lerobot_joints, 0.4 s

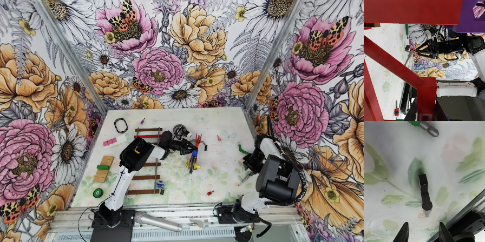R joints -25 93 59 -68 2 35, 195 -404 71, -20 5 -98, -86 -50 15, 35. L joints -35 140 75 66 71 -91, 323 -116 102, -27 -96 0, 0 0 100, 16. Camera -98 -26 885, 63 -1 -77, -3 -100 0
{"right_j1.pos": -25.2, "right_j2.pos": 92.5, "right_j3.pos": 59.0, "right_j4.pos": -68.4, "right_j5.pos": 2.2, "right_j6.pos": 35.2, "right_grip.pos": 38, "left_j1.pos": -35.0, "left_j2.pos": 140.5, "left_j3.pos": 74.7, "left_j4.pos": 66.2, "left_j5.pos": 70.7, "left_j6.pos": -90.9, "left_grip.pos": 17}

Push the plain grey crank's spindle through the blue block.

{"right_j1.pos": -25.1, "right_j2.pos": 92.7, "right_j3.pos": 59.0, "right_j4.pos": -69.4, "right_j5.pos": 1.8, "right_j6.pos": 34.9, "right_grip.pos": 37, "left_j1.pos": -35.1, "left_j2.pos": 140.3, "left_j3.pos": 74.3, "left_j4.pos": 65.1, "left_j5.pos": 70.3, "left_j6.pos": -91.3, "left_grip.pos": 0}
